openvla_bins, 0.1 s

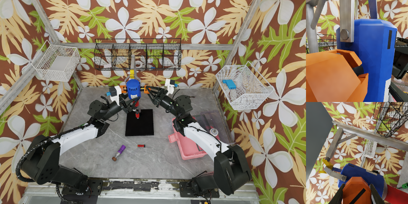R -23 -60 678, -80 -58 15, -7 34 94, 36. L -90 -39 706, 82 -56 9, 52 66 -54, 62. Camera 871, 0 -64 -77

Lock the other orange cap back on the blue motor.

127 127 128 128 128 128 64 128 128 128 128 128 128 135
